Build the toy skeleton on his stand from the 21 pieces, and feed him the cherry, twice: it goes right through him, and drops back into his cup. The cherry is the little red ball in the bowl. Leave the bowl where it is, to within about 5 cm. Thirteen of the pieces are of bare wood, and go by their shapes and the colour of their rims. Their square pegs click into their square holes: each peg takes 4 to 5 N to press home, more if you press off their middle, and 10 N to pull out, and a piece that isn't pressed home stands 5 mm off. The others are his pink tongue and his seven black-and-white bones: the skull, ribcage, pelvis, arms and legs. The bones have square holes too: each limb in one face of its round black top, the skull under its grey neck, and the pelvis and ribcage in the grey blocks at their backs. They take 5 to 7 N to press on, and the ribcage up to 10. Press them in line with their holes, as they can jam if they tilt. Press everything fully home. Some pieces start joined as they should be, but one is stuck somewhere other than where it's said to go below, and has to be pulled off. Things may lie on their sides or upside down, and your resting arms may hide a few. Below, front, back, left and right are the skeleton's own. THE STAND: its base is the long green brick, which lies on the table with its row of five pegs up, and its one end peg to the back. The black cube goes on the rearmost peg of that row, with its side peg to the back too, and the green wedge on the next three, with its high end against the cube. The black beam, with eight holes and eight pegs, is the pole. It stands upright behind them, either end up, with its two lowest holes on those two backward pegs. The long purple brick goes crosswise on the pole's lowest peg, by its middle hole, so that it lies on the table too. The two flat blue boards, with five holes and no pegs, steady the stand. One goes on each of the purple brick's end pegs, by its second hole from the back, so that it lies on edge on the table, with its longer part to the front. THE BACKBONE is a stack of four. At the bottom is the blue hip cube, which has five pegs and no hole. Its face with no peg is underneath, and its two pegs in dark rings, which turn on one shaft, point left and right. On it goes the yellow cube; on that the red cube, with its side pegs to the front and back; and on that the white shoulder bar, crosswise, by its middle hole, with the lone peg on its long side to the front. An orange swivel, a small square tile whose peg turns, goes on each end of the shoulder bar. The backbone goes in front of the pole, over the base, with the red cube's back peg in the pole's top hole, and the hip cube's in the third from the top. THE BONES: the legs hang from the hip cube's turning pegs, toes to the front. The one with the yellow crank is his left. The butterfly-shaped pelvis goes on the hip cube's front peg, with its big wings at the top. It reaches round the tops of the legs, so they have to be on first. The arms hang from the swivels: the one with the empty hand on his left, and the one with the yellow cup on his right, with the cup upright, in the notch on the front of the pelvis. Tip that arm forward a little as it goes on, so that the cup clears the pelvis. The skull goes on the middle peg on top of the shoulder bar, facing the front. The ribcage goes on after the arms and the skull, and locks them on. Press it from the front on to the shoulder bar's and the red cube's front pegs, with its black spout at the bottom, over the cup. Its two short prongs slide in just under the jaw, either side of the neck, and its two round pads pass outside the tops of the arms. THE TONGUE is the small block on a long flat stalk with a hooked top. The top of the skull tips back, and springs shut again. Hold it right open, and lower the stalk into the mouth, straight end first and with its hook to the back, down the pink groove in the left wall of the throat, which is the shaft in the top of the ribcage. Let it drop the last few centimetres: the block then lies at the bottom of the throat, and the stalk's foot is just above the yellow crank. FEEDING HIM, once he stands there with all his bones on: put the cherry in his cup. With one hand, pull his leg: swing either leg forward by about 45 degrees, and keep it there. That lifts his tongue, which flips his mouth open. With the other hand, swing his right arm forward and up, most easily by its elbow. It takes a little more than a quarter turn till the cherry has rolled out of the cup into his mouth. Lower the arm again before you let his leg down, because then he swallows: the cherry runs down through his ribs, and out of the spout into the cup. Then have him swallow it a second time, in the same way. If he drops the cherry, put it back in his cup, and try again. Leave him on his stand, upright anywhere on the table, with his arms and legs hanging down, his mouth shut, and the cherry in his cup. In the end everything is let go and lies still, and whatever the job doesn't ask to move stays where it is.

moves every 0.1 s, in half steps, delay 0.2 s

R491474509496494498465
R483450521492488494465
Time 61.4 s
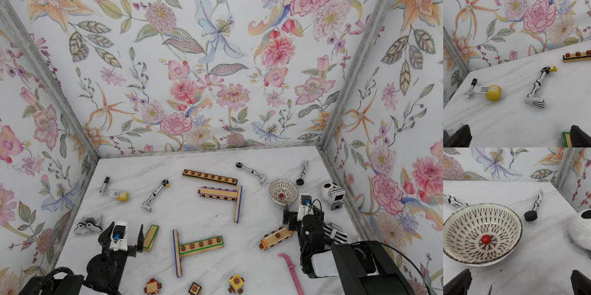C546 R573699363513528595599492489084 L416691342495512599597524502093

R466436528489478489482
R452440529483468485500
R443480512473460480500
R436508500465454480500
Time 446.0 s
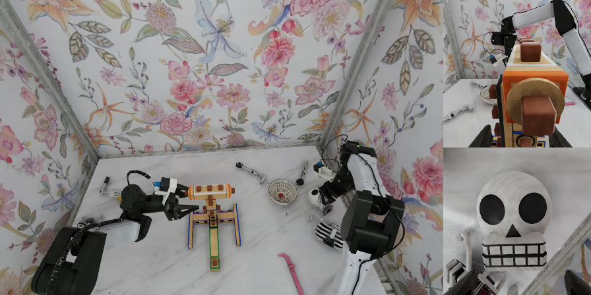C546 R604698367498600503587500549081 L481662348600497508508499400054

R495526510504494500500
R494526508502494500500
R494524508502494500500
R494522506502494500500
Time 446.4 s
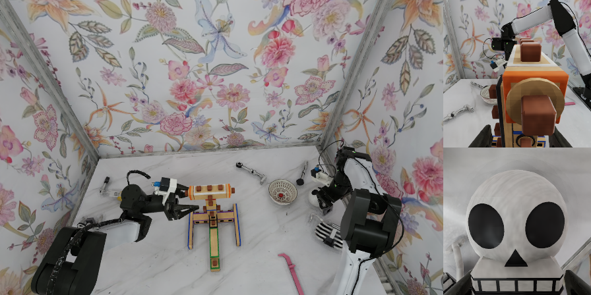C546 R604703367498600504587499549081 L481662348600497508508499400054

R492520503500494502500
R492518503
R492520503500494502500
R490520501
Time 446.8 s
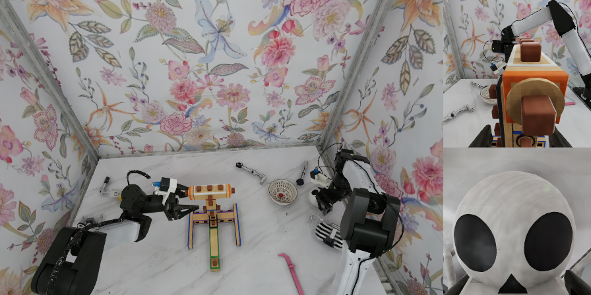C546 R604706368498600505587499549081 L481662348600497508508499400054

R490514501500494502500
R492508503
R492504503
R490504501500494502500
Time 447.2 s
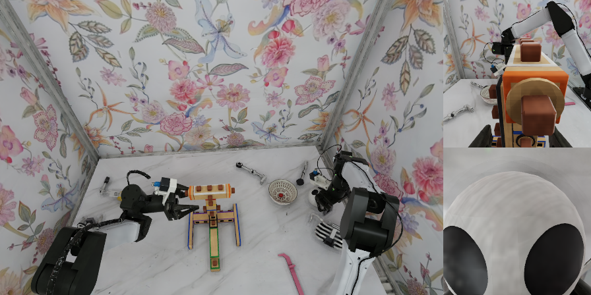C546 R604708368498600505587499549081 L481662348600497508508499400054

R490502499500494502500
R490502499498494502500
R490502499498494502500
R490502499498494502500
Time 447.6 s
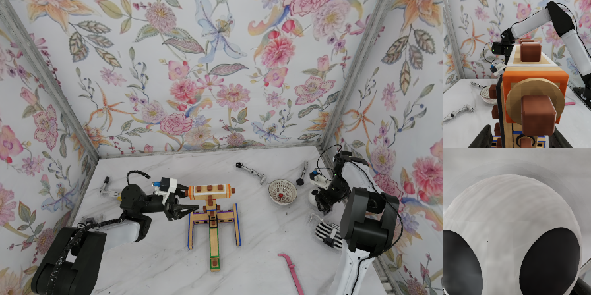C546 R604708368499600505587499549081 L481662348600497508508499400054

R490500499498494502500
R490500499500494502500
R490500499500494502500
R490500499500494502500
R490500499500494502500
R490498499500494502500
R490498499
R492498500
R492498500
R492496501
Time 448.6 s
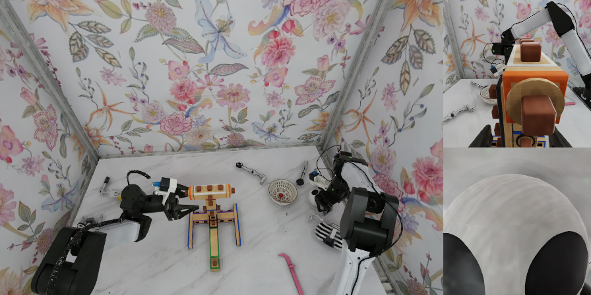C546 R604709368498600505587499550081 L481662348600497508508499400054

R492496501
R492496501
R492496501
R492496501
R492496501
R494496500
R496496500
R498496500
R498496500
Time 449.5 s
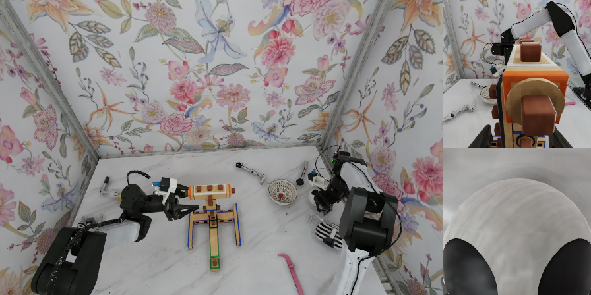C546 R603709368498600505586499551081 L481662348600497508508499400054

R498496498500500502460
R498496500500500502460
R498496500500500502460
R498498500500500502460
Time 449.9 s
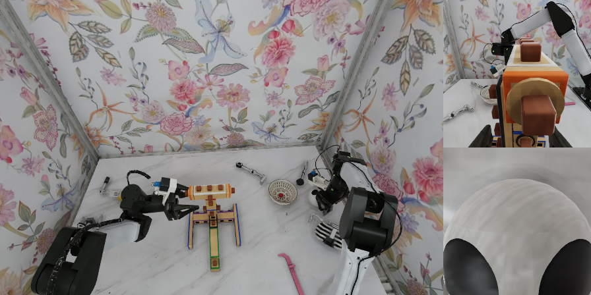C546 R603709368498600505586499551055 L481662348600497508508499400054

R498498500500500502460
R498498500500500502460
hold
hold
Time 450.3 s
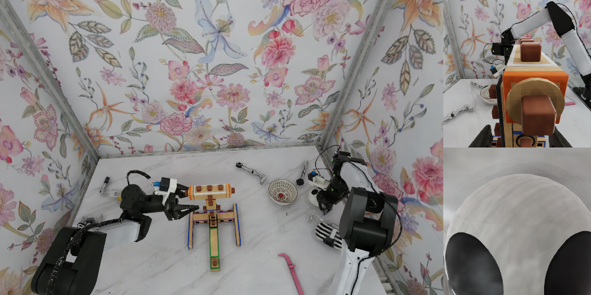C546 R603709368498600505586499552055 L481662348600497508508499400054

hold
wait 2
R500498502
R502498504
R502498504
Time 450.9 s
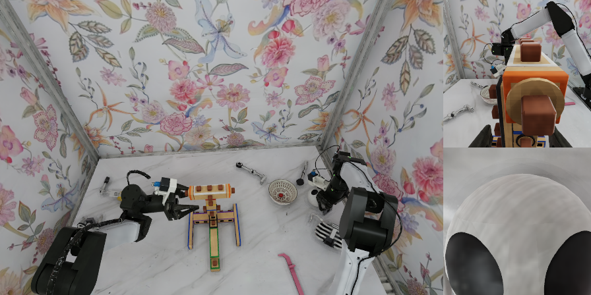C546 R603709368497600504586500552055 L481662348600497508508499400054

R502498504
R502498504
R502498504
R502498504
R502498504
R502466504502500496490
R504434504
R500420502501492478490
R496420494500486462490
R483420483501480448490
R479410481506478442490
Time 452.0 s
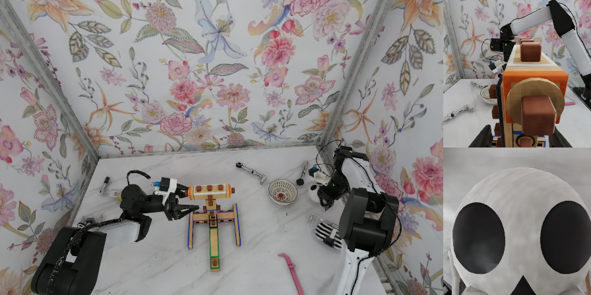C546 R602702369503600504584495554055 L481662348600497508508499400054

R473402478512476439490
R471400480516478439490
R463400482522478441490
R459398485528478444490
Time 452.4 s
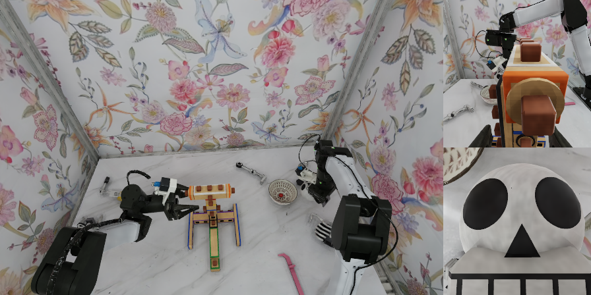C546 R591688367528595511567472569055 L481662348600497508508499400054

R453398489535480446490
R448394493543482451490
R442394496553484457490
R438392500559486462490
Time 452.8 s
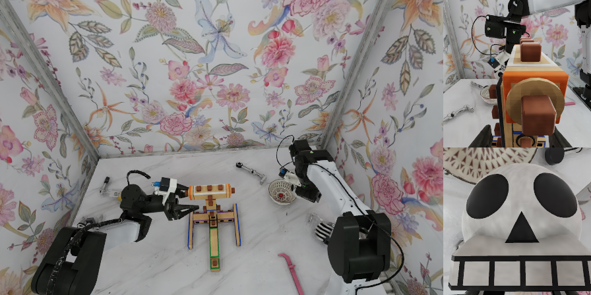C546 R578675365544585529545451575055 L481662348600497508508499400054

R436392502566488470490
R434392504569492478490
R434392504573494489490
R432390504576496497490
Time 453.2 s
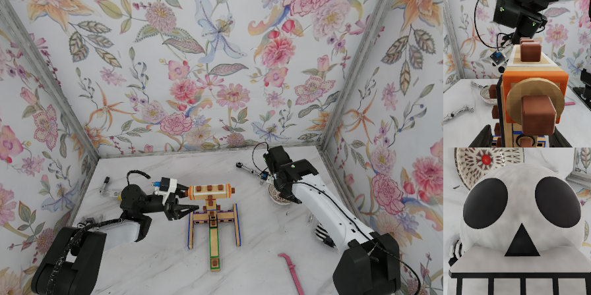C546 R565664363547572551528433568055 L481662348600497508508499400054

R430394502578500507490
R428394500579500515490
R430396498579502525490
R432396494578504533490
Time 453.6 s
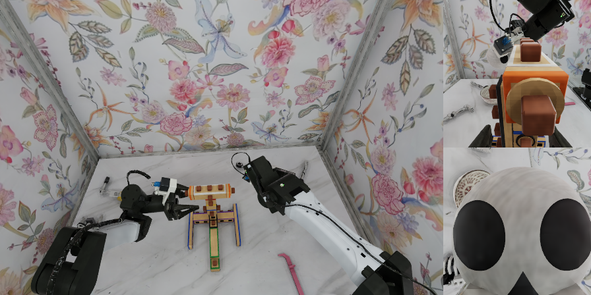C546 R549653362540555574522416550055 L481662348600497508508499400054

R436396492576506541490
R436398490573506547490
R441402486569506554490
R443404482564506560490
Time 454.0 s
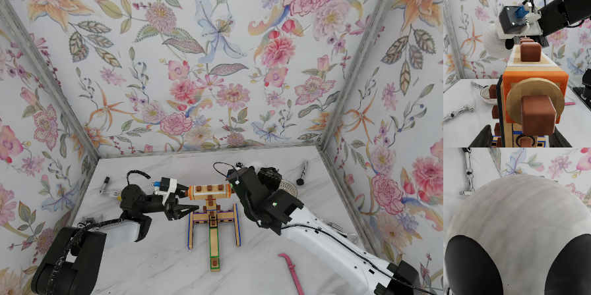C546 R533643359526536590532409527055 L481662348600497508508499400054

R445406481562506566490
R449408479558506570490
R453414477554504571490
R455416475551504575490
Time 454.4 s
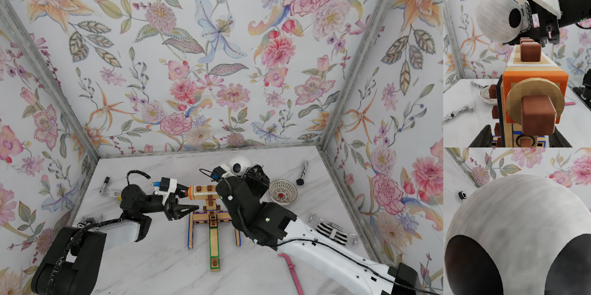C546 R520636356514522597550414512055 L481662348600497508508499400054

R458420473549502579490
R460422471545500581490
R462430472541500583490
R464436474539498585490
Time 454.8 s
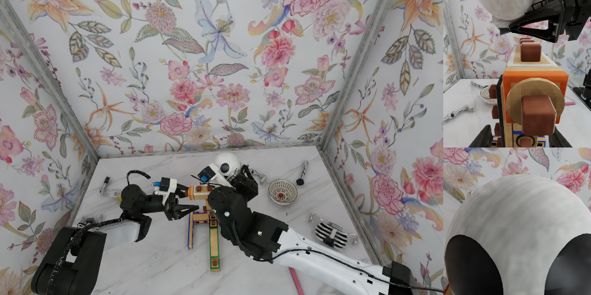C546 R509630352504509600570429503055 L481662348600497508508499400054

R464448474535496584490
R461460476533494584490
R461472476529492584490
R464476474529490586490
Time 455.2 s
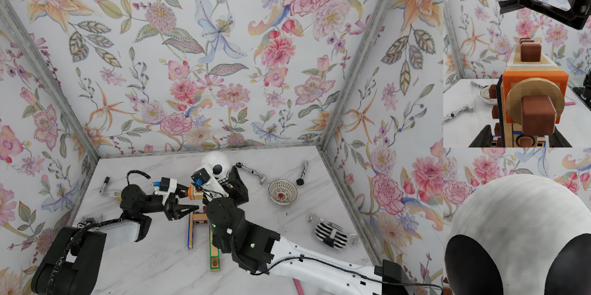C546 R501627349497498600586449501055 L481662348600497508508499400054

R470490474527490586490
R474500474525490584490
R487502481521492573490
R499498484518494563490
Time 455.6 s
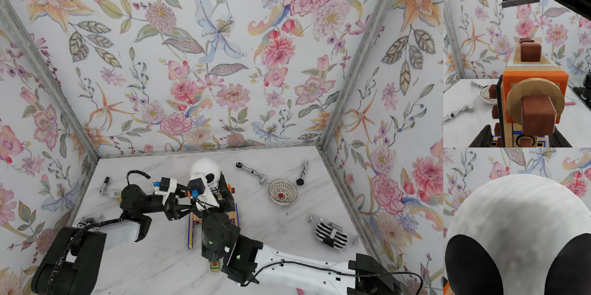C546 R492632346492488599596473504055 L481662348600497508508499400054

R513500489515498553490
R517508489511498543490
R517506491508498535490
R514496493506500528490
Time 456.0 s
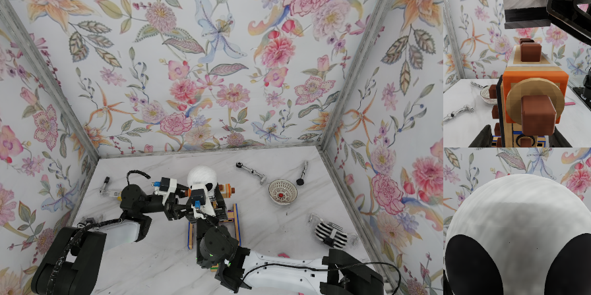C546 R489637345493482598599489505055 L481662348600497508508499400054

R514484493506500526490
R512484493507500522490
R512486493505500522490
R512486493505500520490
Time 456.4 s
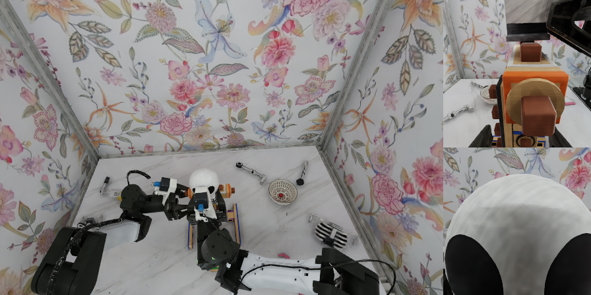C546 R490638345493481598600492505055 L481662348600497508508499400054

R512488493505500518490
R514488495505500518490
R514488495505500518490
R512490495505500518490
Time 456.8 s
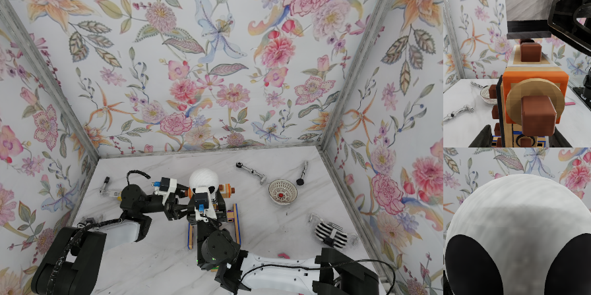C546 R490638345493481598600493506055 L481662348600497508508499400054

R512490495505500518490
R512490495503500518490
R512490495503500516490
R514490495503500516490
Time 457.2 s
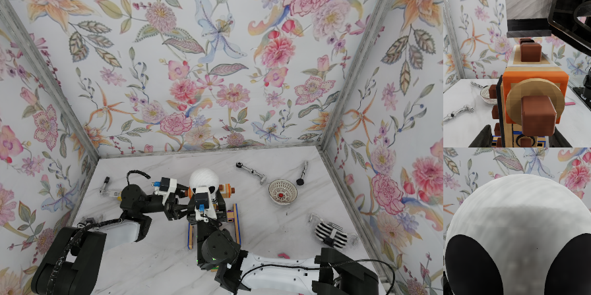C546 R489638345493481598600494506055 L481662348600497508508499400054

R514490495503500516490
R518486493505500522490
R523482491506500526490
R527480490506500530490
R529476490508500533490
R527476490508500531490
R525476490506500528490
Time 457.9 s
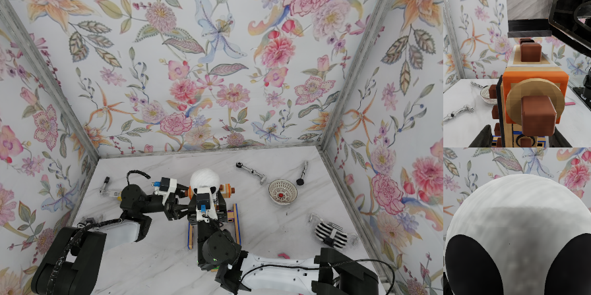C546 R490638345494480598600497506055 L481662348600497508508499400054

R518482493505500520490
R512486495503500512490
R508490497502500506490
R506492496502500504490
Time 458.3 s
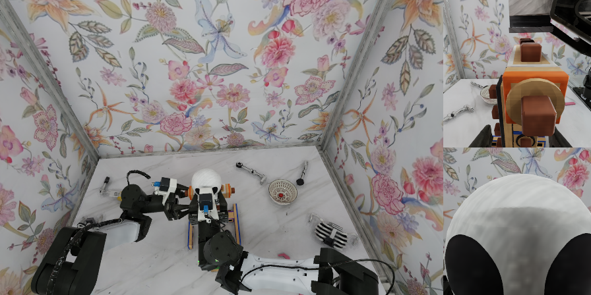C546 R490637344494479598600500506055 L481662348600497508508499400054

R506492496
R508488497501500508490
R508486497503500510490
R508484497503500510490
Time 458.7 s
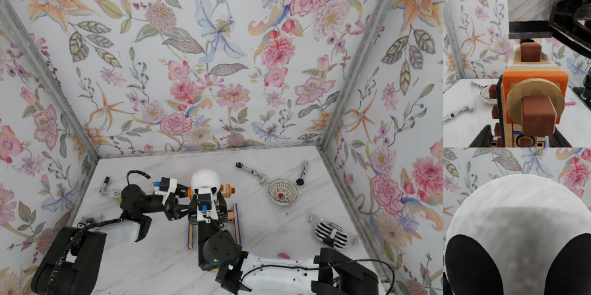C546 R490638345494480598600497506055 L481662348600497508508499400054

R510482495503500512490
R510482495503500512490
R510482495503500512490
R510480495505500514490
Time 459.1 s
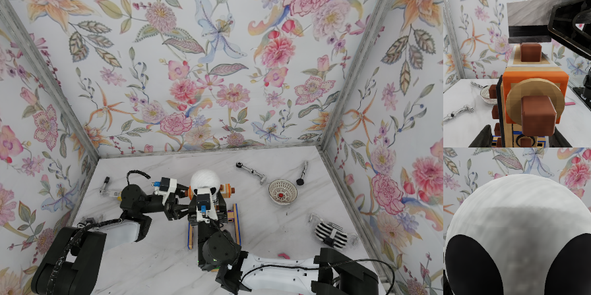C546 R490639345493481598600496506055 L481662348600497508508499400054

R510480495505500512490
R510480495505500514490
R510480495505500514490
R510480495505500514490
R510480495505500514490
R508486497503500510490
R506490496502500506490
R506490496502500506490
R506490496501500508490
R506486496503500510490
R506486496503500510490
R506486496503500510490
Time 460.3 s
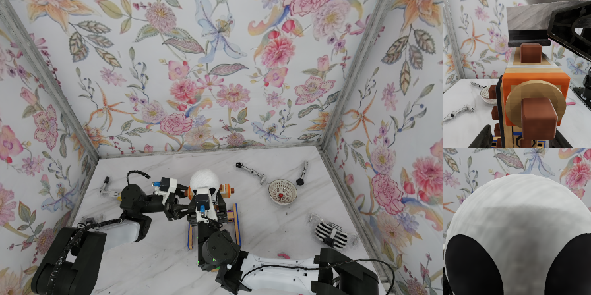C546 R490639345493481598600494506055 L481662348600497508508499400054

R506486496503500510490
R506486496503500510490
R506486496503500510490
R506486496503500510490
R506488496503500508490
R506492496502500506490
R504494498
R504498500
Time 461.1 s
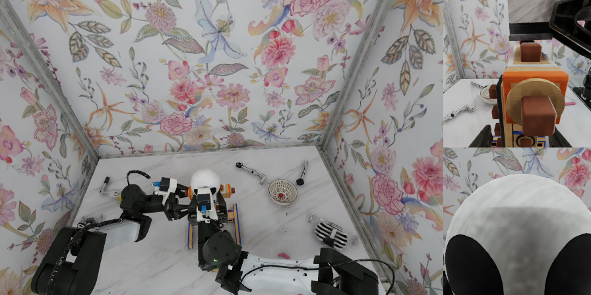C546 R490638344494480598600497506055 L481662348600497508508499400054

R504498500
R504498500
R504498500
R506492498502500506490
R510488497501500508490
R510488499501502508490
R508490499502502506490
R508490499502500506490
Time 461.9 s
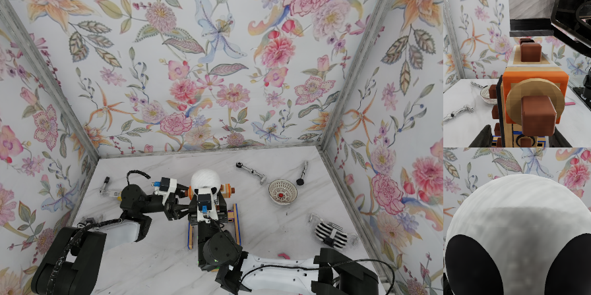C546 R490638344494479598600498506055 L481662348600497508508499400054

R508492499
R506494498
R506494498
R506494498
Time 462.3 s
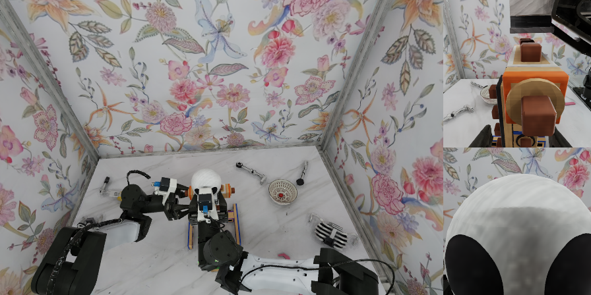C546 R490637344494479598600499506055 L481662348600497508508499400054

R506494498
R506494498
R506494498
R506494498
R506496498
R504498500
hold
R500506500
R500506500
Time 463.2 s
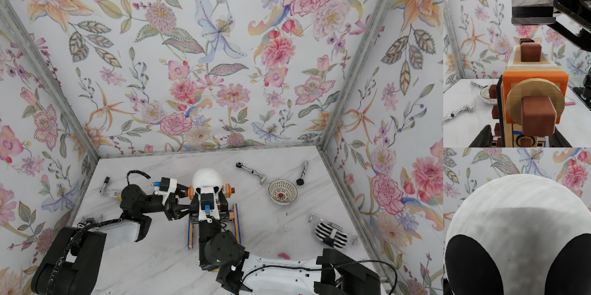C546 R491636344494478597600502506055 L481662348600497508508499400054

R500506500
R500506502
R500506502
R500506502
R500506500
R500512502498502502490
R502518504
R502520504498504506490
R500520504
R498518504
R496520506
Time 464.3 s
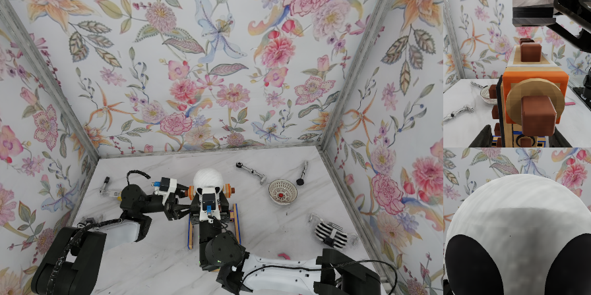C546 R492636344495478597600505506055 L481662348600497508508499400054

R494522506
R494522506496502494490
R494524506496502494490
R494524506496502494490
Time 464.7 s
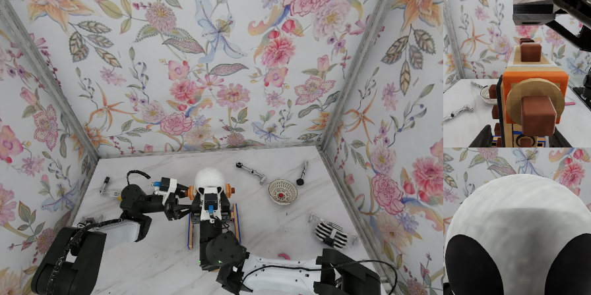C546 R492635344496478597600507506055 L481662348600497508508499400054

R494522506496502494490
R494524506496502494490
R494524506496502494490
R494524506496502494490
R494524506497502492490
R494524506497502492490
R492528505497502490490
R490534507497502488490
R487538509495504488490
R487540509495504486490
R489534509495504488490
R492528507497504490490
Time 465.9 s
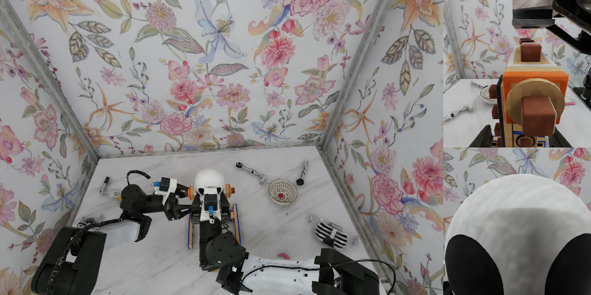C546 R491637344496478598600506505055 L481662348600497508508499400054

R496516504498502494490
R500506502498502496490
R498508502
R498508502
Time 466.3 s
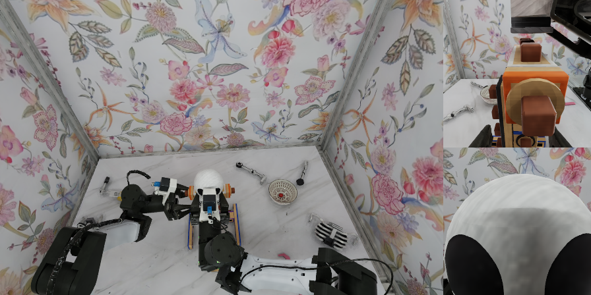C546 R491638344496478598600506505055 L481662348600497508508499400054

R498508502
R498508502
R498508502
R498508502
R498508502
R498506502
R496506502
R496506502
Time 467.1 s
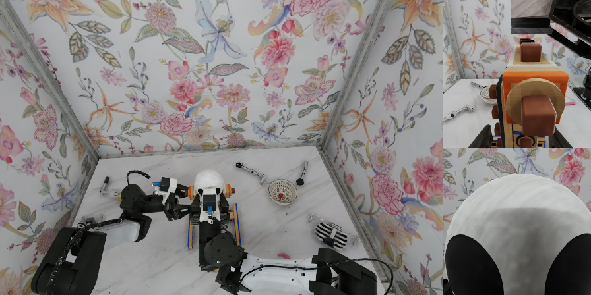C546 R491638344497479598600506505055 L481662348600497508508499400054

R498504502
R496504502
R496504502
R498504502
R498504502
R496504502
R498504502
R498504502
R498504502
R498504502
R498504502
R498504502
R498504502
R498502502
hold
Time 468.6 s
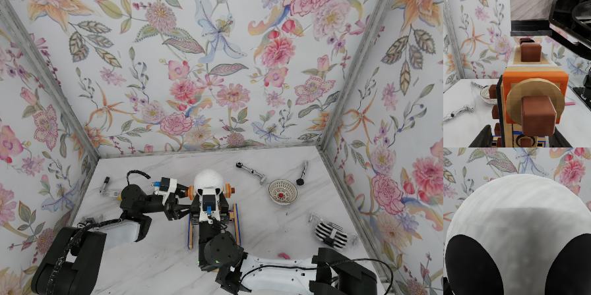C546 R491638344496479598600504504055 L481662348600497508508499400054

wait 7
R498508502
R498512500
R500512500502500502490
R502506500
R504502498
R504502498
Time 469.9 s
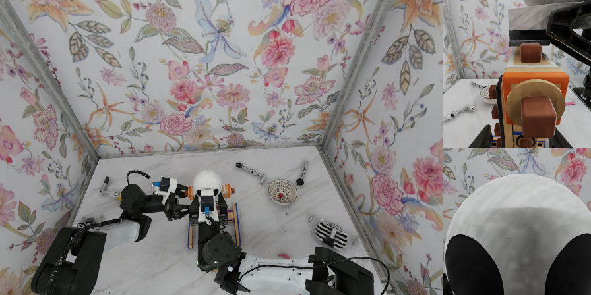C546 R490640345496479598600503504055 L481662348600497508508499400054

R504502498
R504502498
R504504498
R504504498
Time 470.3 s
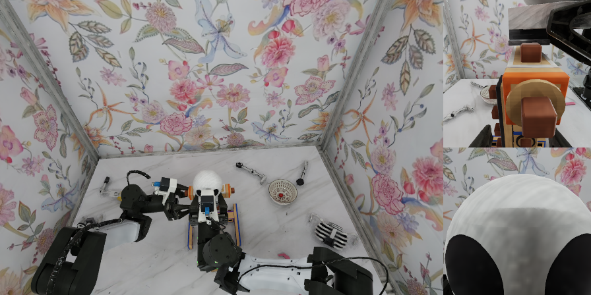C546 R491640345497479598600504504055 L481662348600497508508499400054

R504504498
R502506498
R502506500
R502506500
